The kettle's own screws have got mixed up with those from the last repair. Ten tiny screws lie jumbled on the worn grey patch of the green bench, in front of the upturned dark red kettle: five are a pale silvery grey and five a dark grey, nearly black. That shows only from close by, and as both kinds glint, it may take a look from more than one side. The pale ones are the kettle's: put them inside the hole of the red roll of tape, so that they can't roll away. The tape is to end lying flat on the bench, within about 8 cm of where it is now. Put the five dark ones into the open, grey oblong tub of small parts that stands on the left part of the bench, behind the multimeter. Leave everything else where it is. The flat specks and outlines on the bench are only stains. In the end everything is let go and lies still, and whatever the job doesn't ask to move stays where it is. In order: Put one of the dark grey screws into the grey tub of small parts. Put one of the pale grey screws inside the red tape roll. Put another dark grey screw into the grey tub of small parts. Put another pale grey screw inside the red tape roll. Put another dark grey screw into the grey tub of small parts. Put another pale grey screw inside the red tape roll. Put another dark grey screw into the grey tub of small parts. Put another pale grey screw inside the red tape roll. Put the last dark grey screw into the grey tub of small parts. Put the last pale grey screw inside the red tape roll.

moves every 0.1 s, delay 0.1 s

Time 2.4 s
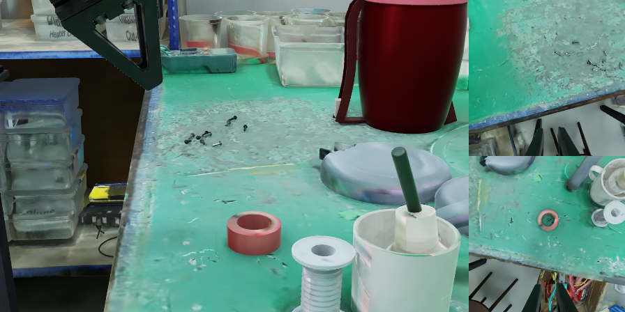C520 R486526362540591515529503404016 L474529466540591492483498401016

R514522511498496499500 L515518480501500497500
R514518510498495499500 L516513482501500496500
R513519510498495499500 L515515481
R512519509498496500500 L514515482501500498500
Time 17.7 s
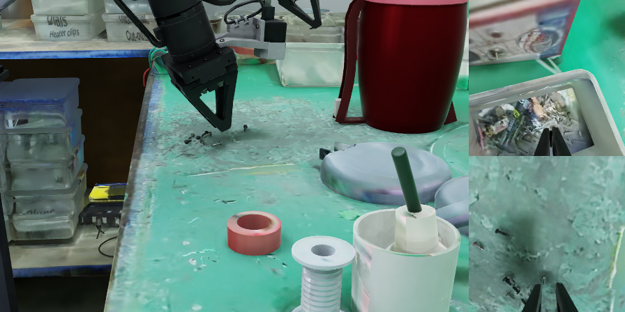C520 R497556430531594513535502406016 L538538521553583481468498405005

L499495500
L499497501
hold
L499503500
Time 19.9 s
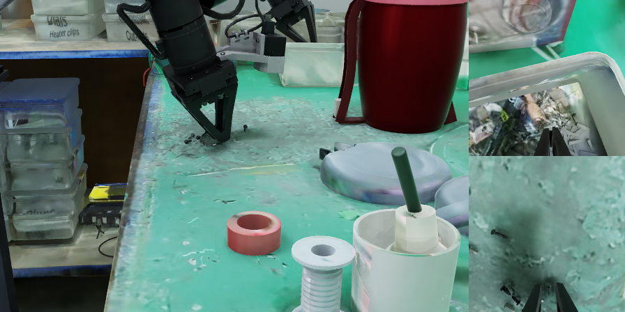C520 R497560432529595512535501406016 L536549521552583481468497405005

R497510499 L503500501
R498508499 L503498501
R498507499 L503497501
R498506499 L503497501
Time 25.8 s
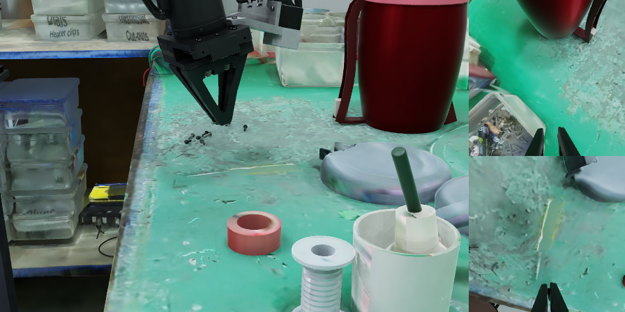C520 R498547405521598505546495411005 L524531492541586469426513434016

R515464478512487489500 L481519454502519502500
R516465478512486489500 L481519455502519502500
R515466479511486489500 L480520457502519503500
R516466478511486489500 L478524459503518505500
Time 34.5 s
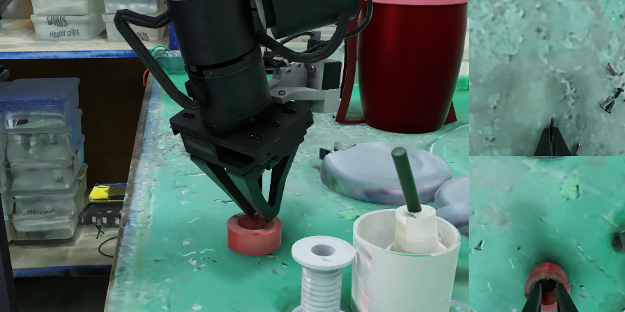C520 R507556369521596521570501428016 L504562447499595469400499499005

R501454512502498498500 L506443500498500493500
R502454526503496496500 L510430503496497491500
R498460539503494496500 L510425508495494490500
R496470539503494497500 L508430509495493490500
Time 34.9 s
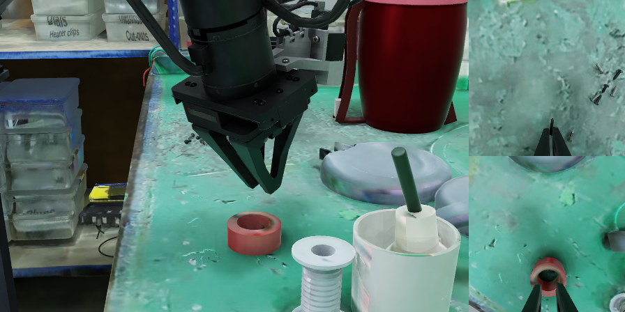C520 R507549371520596521570501429016 L504556447499595469400499499005

R496479542504494497500 L515433520494488488500
R498484541505495496500 L520438530493485488500
R500485536505496496500 L519449530494485489500
R501486542506495495500 L525458534493483488500
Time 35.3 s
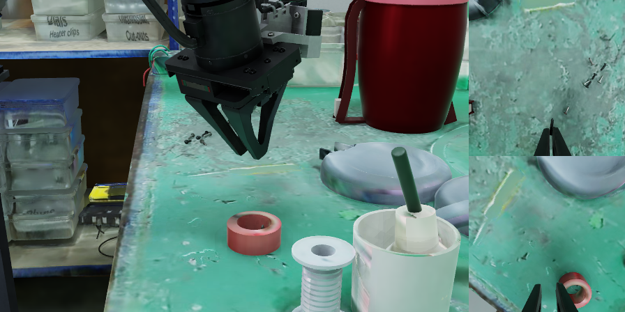C520 R505547383519595524575502434016 L505545453505594466401502489005

R503487546506494494500 L527462535493482487500
R505487542507495494500 L526464529493484486500
R508488546507494493500 L530460531493483485500
R510490548508494493500 L533456533493482483500
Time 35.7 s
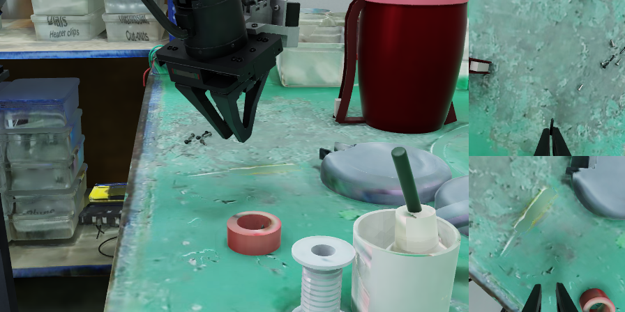C520 R501546394517595526579502438016 L508544464512593465404502472005

R511492544508495493500 L530456528493484484500
R509497548508494494500 L531456533494483485500
R508502551508494496500 L532456535494481485500
R508503546507495496500 L528458530494484486500
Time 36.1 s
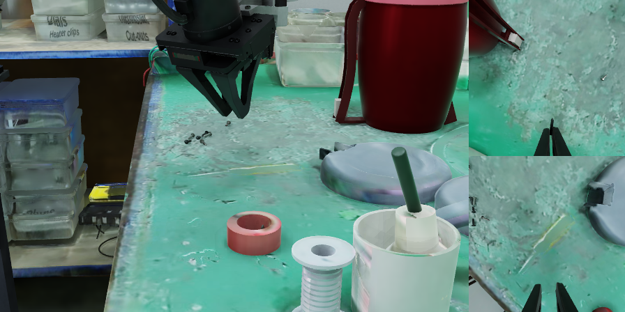C520 R501544405520593529582500443016 L513542474521591464410504457005

R507502550508494496500 L529458534495482486500
R506501551508494496500 L530456537495482486500
R508499547508494496500 L528457532495484486500
R507501550508494496500 L529456536496483487500
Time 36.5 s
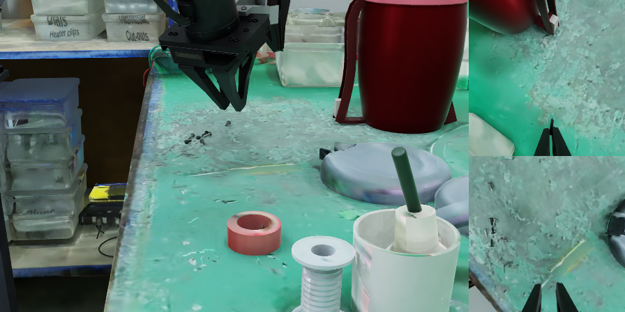C520 R501545417520592533585500447016 L518542485529589466419504442005

R505501552508493496500 L532457538496481487500
R506501547508494496500 L531457533496483487500
R504502550508493496500 L533461536497482488500
R504502552508493497500 L533467540497481490500
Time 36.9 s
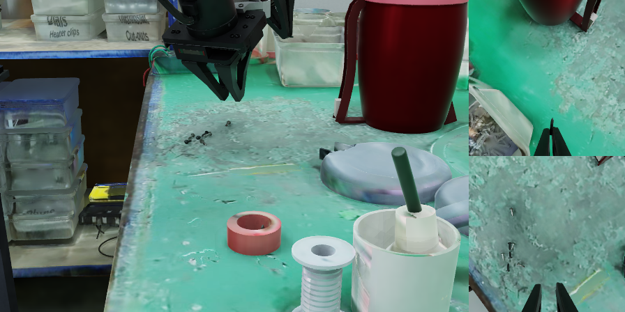C520 R500546428520591536588499452016 L522538495537587468430503429005

R506501547508494497500 L531473535497483491500
R503504549508494497500 L528483539497482495500
R500507547507494498500 L525490540497482497500
R501508545507495498500 L524489537498483498500
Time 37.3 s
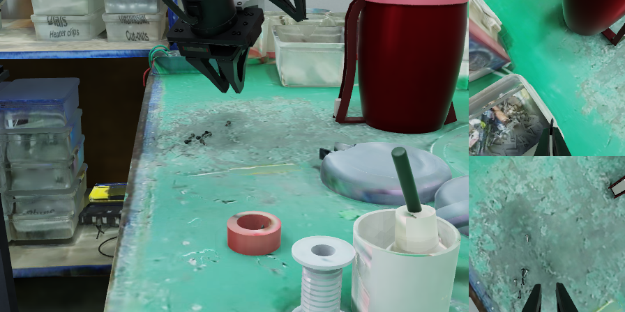C520 R500546440521589540590498457016 L529533505545584471442503418005

R501513540507495499500 L519491535498484498500
R500516531506496499500 L516491531499485498500
R503517526506496499500 L512493527500487499500
R504514525506497498500 L513493525501488498500
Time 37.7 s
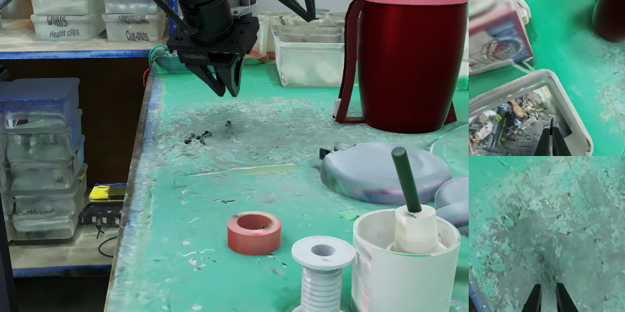C520 R499550448519589542592499460016 L534534513548584474454499411005

R504510524507497498500 L511492522502490497500
R504508522507497498500 L509494520502491497500
R505506520507497497500 L509494518503491497500
R504509519506498498500 L509496518503491497500
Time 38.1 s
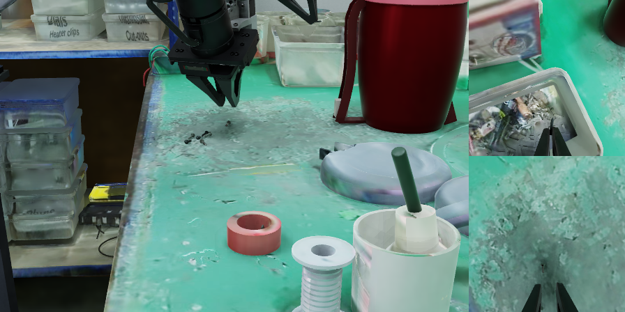C520 R499554450519589542592499461016 L535536516548584475460495409005

R503512518506498498500 L510499518504491497500
R502516517505498499500 L510500518504492496500
R501515515505497500500 L510501518504493496500
R499515513504497500500 L511498517504494495500
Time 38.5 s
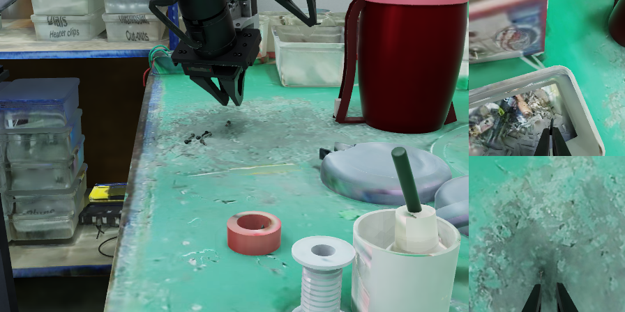C520 R500554451521587544592498461016 L534538516547585475464493407005

R498513512504497500500 L513490518505494493500
R499511512504497500500 L513489517505495493500
R498511512504497500500 L512489516505495494500
R498510512504497500500 L512487516506496493500
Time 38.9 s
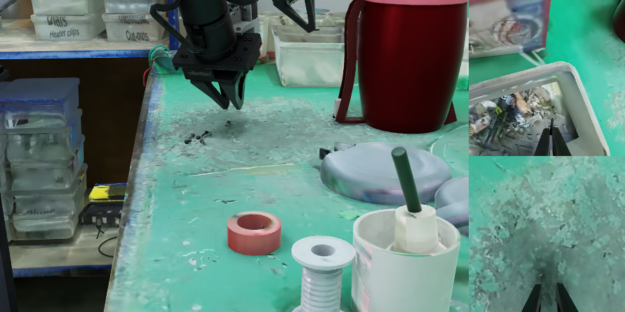C520 R500555452521587544592498461016 L534540516546585476465492407005

R498510510503498501500 L512487516506496493500
R497508507 L511488514505497494500
R498505504 L509489510503498495500
R500499502 L506489505502499496500
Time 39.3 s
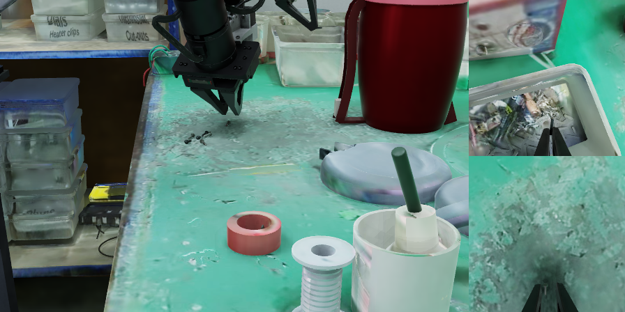C520 R500558454519586547593500463016 L536539520549585480468497405005

R502496501 L505493501501500497500
R502497500 L502497499
R502497500 L500497498
R502497500 L500498498
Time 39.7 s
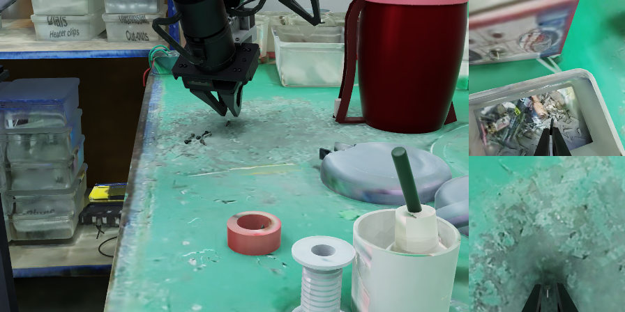C520 R500558455519586547593500463016 L537537521552584482468499405005

R502497500 L500498498
R502497500 L500498498
R502497500 L500498498
R502497500 L500498498
R501498499 L500498498
L500498498
R499501498 L500498499
R499501498 L500498499
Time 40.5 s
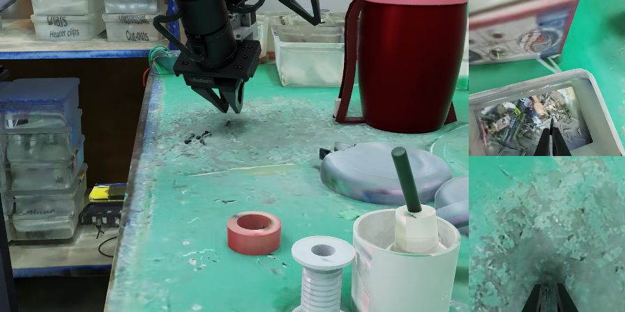C520 R500557455519586548593500463016 L537537521552584482468499405005

R499501498 L500498499
R499501498
R499501498
R499501498
R498505497 L499507499
R496509496498500502500 L499515500
R495511496498500502500 L499522499
R496511496498500502500 L498521499
R495513496497500502500 L501512500
R496513496497500502500 L503504500500500497500
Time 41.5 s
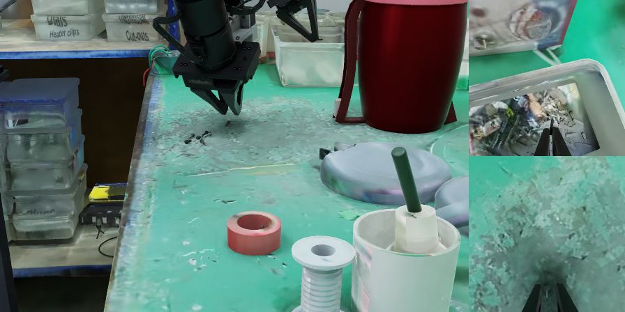C520 R500558455519586547593500463016 L536545521549585481468498405005

R496513496497500502500 L502501500500500497500
R496514496497500502500 L501502500
R496514497497500502500 L499505499
R496514497497500502500 L499504499
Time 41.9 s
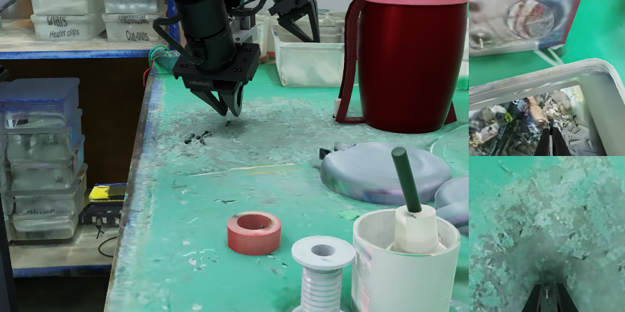C520 R500558455519586547593500463016 L537548521551584482468498405005

R496513497498500502500 L499502499
R496512497498500502500 L498502499
R496512497 L498503499
R496512497 L497502499
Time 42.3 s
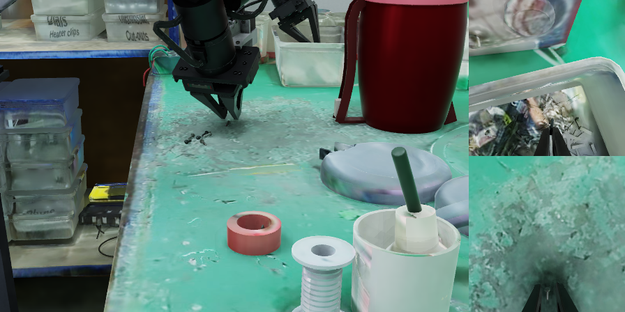C520 R499559455518586547593500463016 L538549521551584482468499405005

R496512497 L497500499
R496512497 L497498499
R496512497 L497497499
R497510498 L498497499
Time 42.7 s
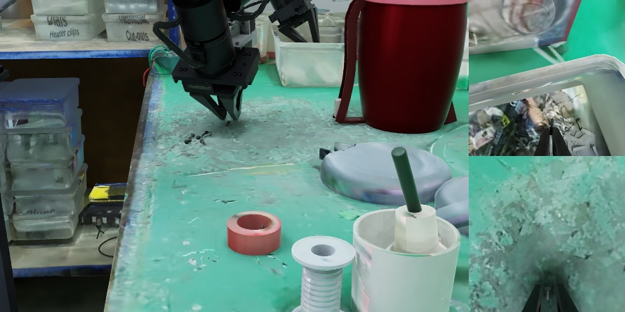C520 R499560454518587546593501463016 L538550521551584482468499405005

R499507499 L497497499
R500503500 L498496499
R500503500 L499494499
R500503500 L501490499
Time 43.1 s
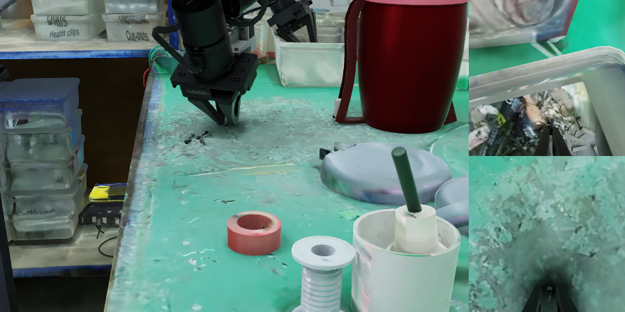C520 R499562454517587546593501463016 L537552521550585482468498405005

R500503500 L501490499
R500503500 L501494499
R500503500
R500503500 L500502499
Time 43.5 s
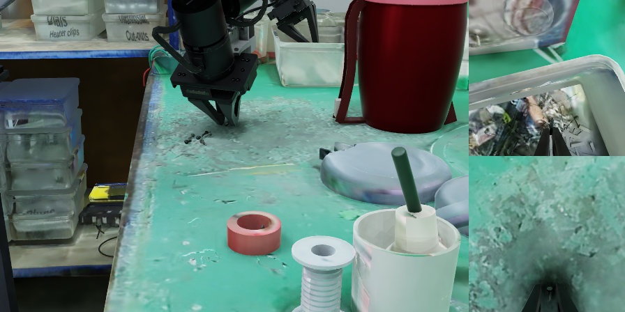C520 R499562454517587546593501463016 L537549521552584482468499405005

R500503500 L499503499
R500503500 L499503500
R500503500 L499503500
R500503500 L499503500
R500502500 L499503499
R500503500 L499503499
R500503500 L499503500
R500502500 L499503500
R500502500 L500503500
R499502499 L500502500
R500502499 L500502500
R499502499 L500502500
R499501499499500500495 L500502500500500500514
R499501499499500500495 L500502500500500500512
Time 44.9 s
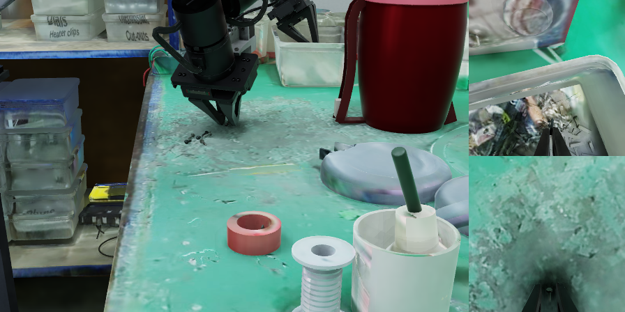C520 R499562454517587546593501463015 L537549521552584482468499405007

R500501499499500500495 L500502500500500500506
R500501498499500500495 L500502500
R500501498499500500495
R501501498498500500495
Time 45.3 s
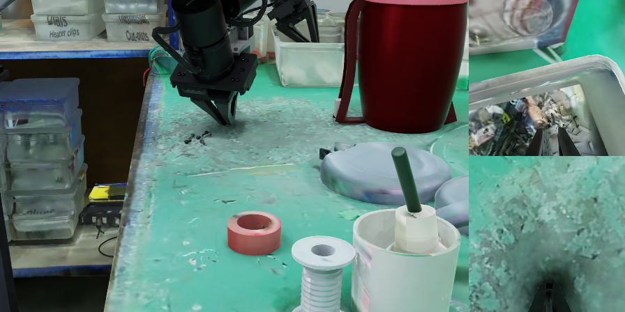C520 R498562455517587547593502463006 L537549521552584482468499405016

R501501497498500500495
R501501497498500500495
R501501498
R501501498499500500508
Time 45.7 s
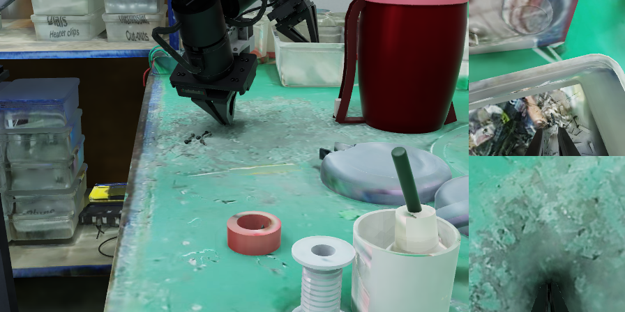C520 R498562455516587547593502463005 L537550521552584481468499405016

R501501498
R501501497
R501501497
R502491498499500499500 L500491500
R503480499500501498500 L500481500500500499500
R504462499501501497500 L499465499502507498500
R504443500502500496500 L499448498503515497500
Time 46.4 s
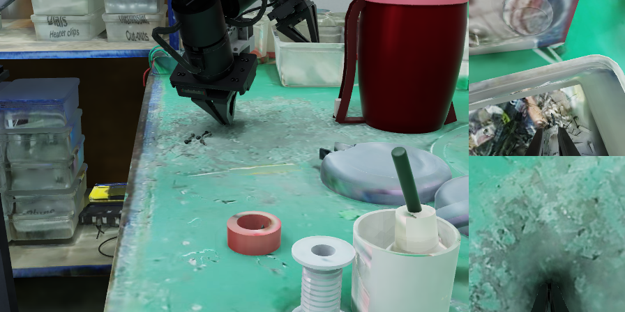C520 R498562455517587546593502463005 L537549521552583481468499405016

R505428496503500496500 L493441488504522496500
R505418493503500495500 L482453478504526498500
R503429492503500496500 L473494481503520507500
R501435482503500496500 L467509473503519509500
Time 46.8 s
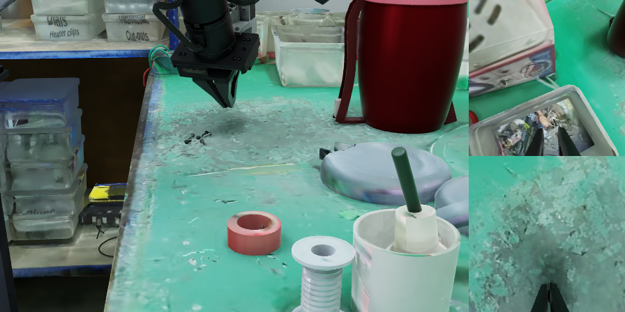C520 R499554454516588545593502463005 L539528518557578476453507412016

R502438471503500495500 L469504467503520504500
R504438467503500495500 L472499464503519501500
R507439461504500494500 L478486460503521495500
R508444460504499493500 L483477460504522491500
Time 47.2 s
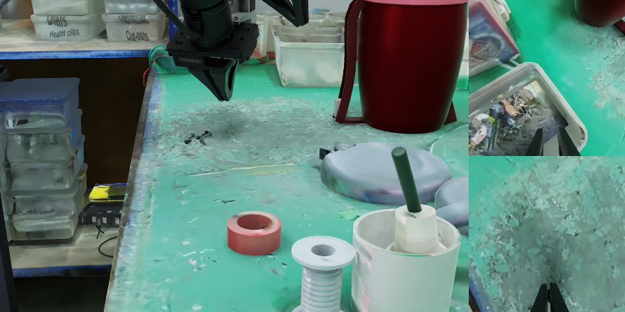C520 R498550448515589542592502462005 L529536510543584468439501421016

R504451464504498494500 L485478466504520491500
R506453467505497493500 L484483464504520492500
R506453467506497493500 L482489463503521493500
R505452471507497492500 L481492466503519494500
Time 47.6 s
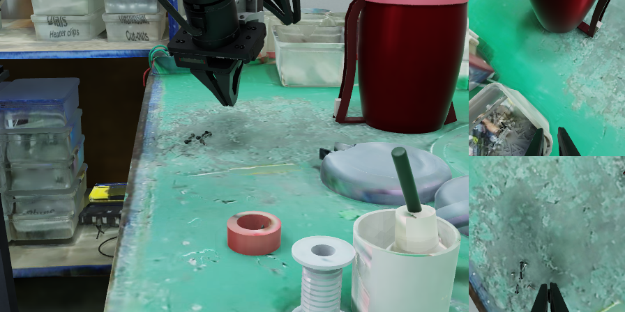C520 R499550435514591538592502460005 L524534498540584463425506434016

R508449471508497491500 L480493464503520494500
R509448471508497491500 L480492463503520494500
R509449475508497491500 L482491467503519494500
R508451472508497491500 L481492465502520495500
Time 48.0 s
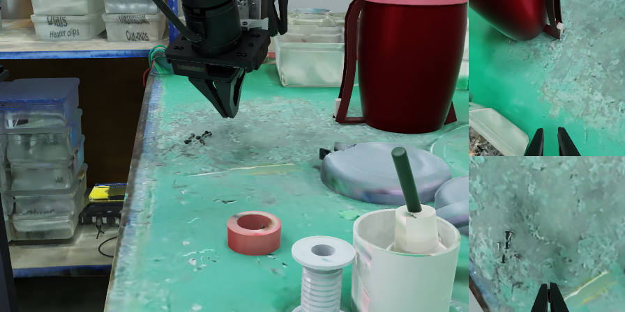C520 R500550423513592536591503460005 L517536487534584458415508448016

R507454470507497491500 L479494464502521496500
R505455473507496491500 L479495467502519497500
R507454471507496491500 L477496465503520497500
R507454470507496491500 L474496463503520498500
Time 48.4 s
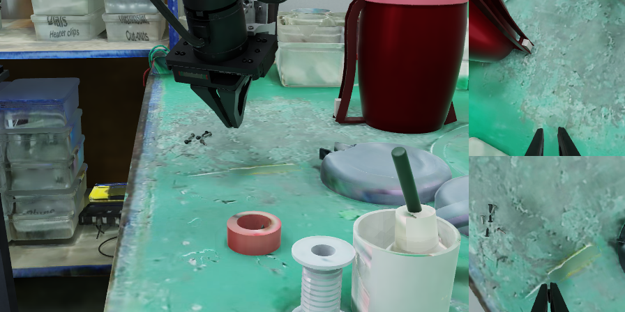C520 R501550412513593535591503459005 L512538476527585454407511465016

R506455473507497491500 L476495468503518498500
R505456470506497492500 L474496467503519499500
R503457469506496492500 L472497467503520500500
R502458472506496492500 L473498471503518501500
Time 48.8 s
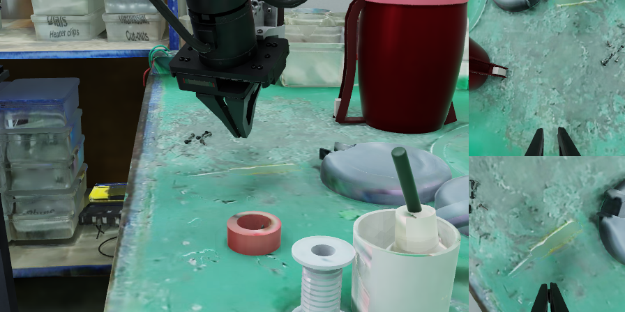C520 R504549402514593535591502459005 L507540465521585452403514482016

R500459469505496493500 L470501469504519503500
R499459468505496493500 L467504468504520504500
R498459471505496494500 L469505472504518505500
R497460468504497494500 L470507470505519505500
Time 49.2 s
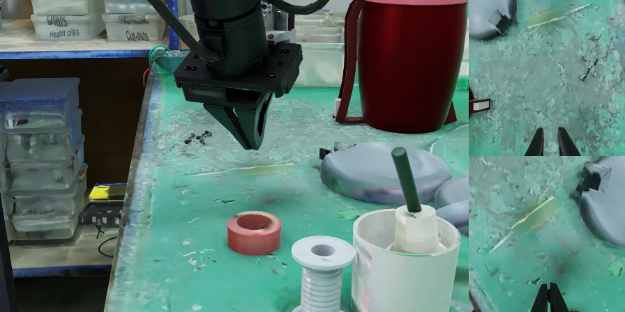C520 R506549391516592535591500459005 L501541454513586451401515501016

R496461467504497495500 L470509469506520505500
R494462471504497495500 L473512472506518506500
R494467470504497495500 L470521473507519508500
R494471471504496495500 L469527475509519509500
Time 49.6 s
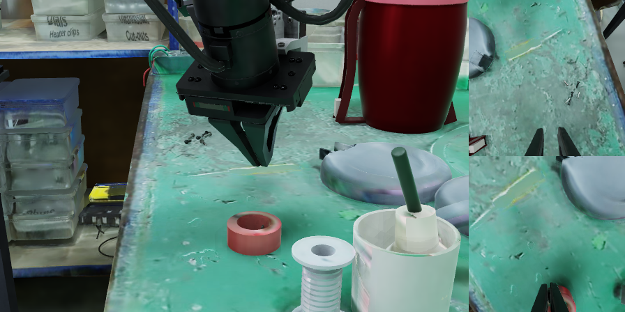C520 R507549380516593534591499459005 L495540442505587451403517519016

R495472474504496495500 L471526479509517509500
R496477481504496495500 L475528485509517508500
R495482489504496496500 L479529493509516507500
R495486496505496496500 L482530499509514507500
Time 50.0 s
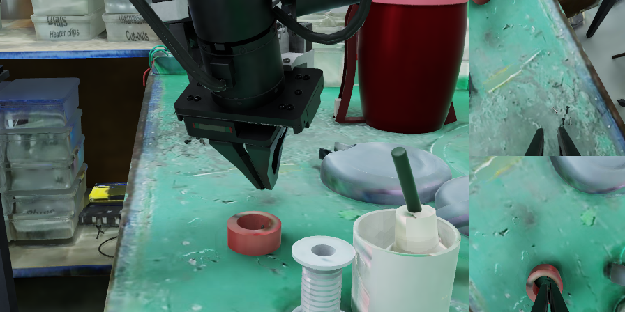C520 R508551371516593533591499459005 L490544432495588454407513536016

R498486498505497495500 L483529502509513507500
R500484498505498495500 L485524504509510506500
R504483499505499494500 L486521505508508506500
R505483500505499494500 L487520506508505506500
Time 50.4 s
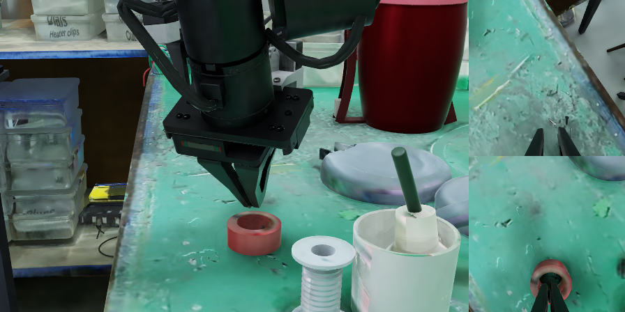C520 R505553370514593533592501461005 L488550430489590457411511545016

R505485501505499494500 L488521508507504506500
R504487501505498495500 L489522508507503506500
R504488501505498495500 L489523508507503506500
R504489500505499495500 L489524507507502506500
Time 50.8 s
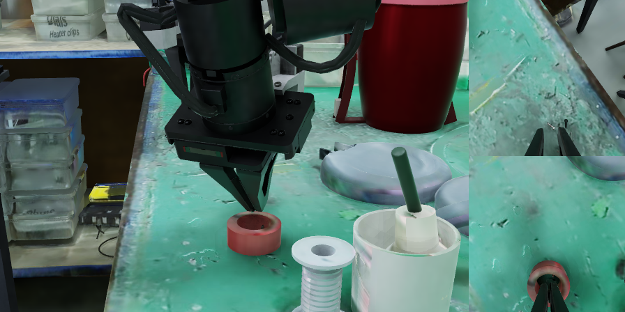C520 R506554369515593533592499461005 L488551429488590458412511546016

R503489500505499496500 L489523507507502506500
R502487500505499496500 L489522507507502506500
R503485501505499496500 L489521507507502506500
R503484501505499496500 L489520508507502506500
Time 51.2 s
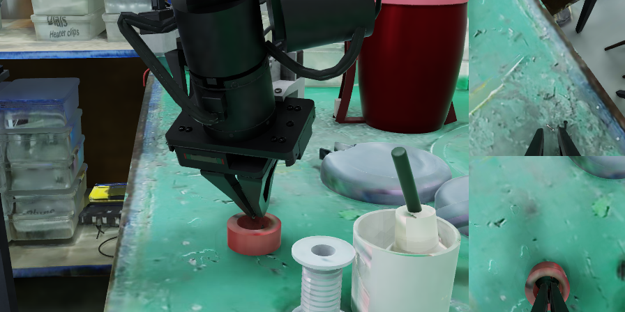C520 R506556369515593533592499461005 L488552429488590458412510547016

R503483501505499496500 L490520508507502506500
R502483501505499496500 L490519508506502505500
R502484501504499497500 L490516507506502505500
R502485502503499497500 L492508506504501504500
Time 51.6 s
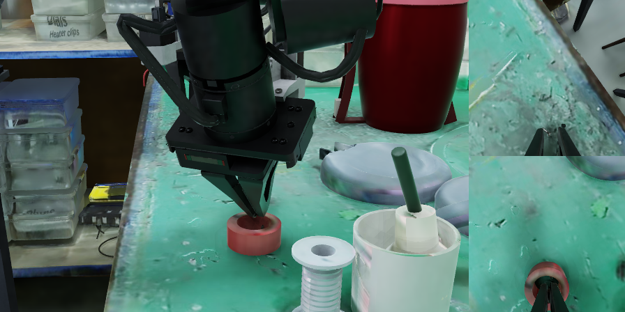C520 R506555369516592536592499461005 L487556430486591460412507547016

R502486502502499497500 L493502504503501503500
R502486502501499497500 L496499503
R502487501 L499498501
R502489500
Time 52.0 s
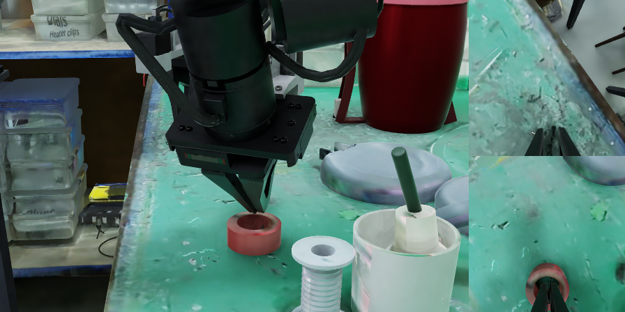C520 R506554370516591538592499462005 L485557431482591464413502549016

R501492499 L501498499
R501497499 L502498499
L501499499
L501499499
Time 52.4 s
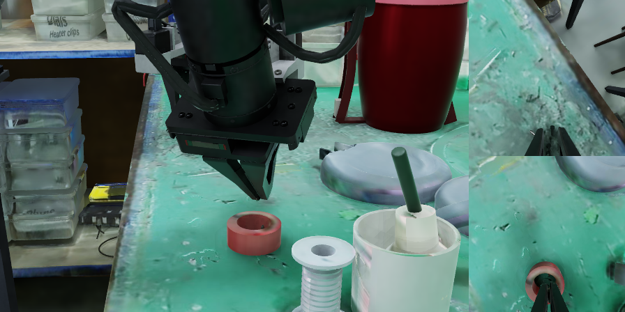C520 R507552370518591538592497462005 L485557431482591464413502549016

L501499499
L501499499
L501499499
L501499499
L501499499
hold
L501499499
R499502500 L501499499
R499502500
R497505500499500502500 L500503499
R496508499 L499507499500500501500
R496509499499501503500 L499508500
